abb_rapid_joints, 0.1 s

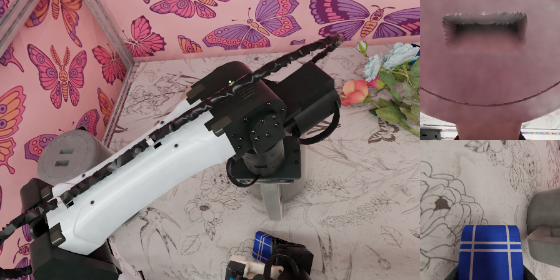R joints 84 96 43 -2 35 -16, 134 51 46, 61 42 -68, 78 -17 60, 51. L joints -52 102 106 -88 -9 -54, 230 53 215, 19 1 -98, 4 -100 0, 34. Camera -2 4 700, 50 27 -82, 14 -96 -23
T_ROB_R: MoveAbsJ [84.1,95.6,43.5,-2.3,34.6,-16.4], vmax, fine, tool0;
T_ROB_R: g_MoveTo 51.1;
T_ROB_L: MoveAbsJ [-52.4,101.7,106.1,-88.1,-9.4,-54.0], vmax, fine, tool0;
T_ROB_L: g_MoveTo 34.1;

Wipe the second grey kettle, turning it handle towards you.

T_ROB_R: MoveAbsJ [88.3,89.6,47.0,-11.4,46.2,-18.0], vmax, fine, tool0;
T_ROB_R: g_MoveTo 10.4;
T_ROB_L: MoveAbsJ [-52.0,101.3,105.9,-89.2,-8.2,-54.2], vmax, fine, tool0;
T_ROB_L: g_MoveTo 0.0;
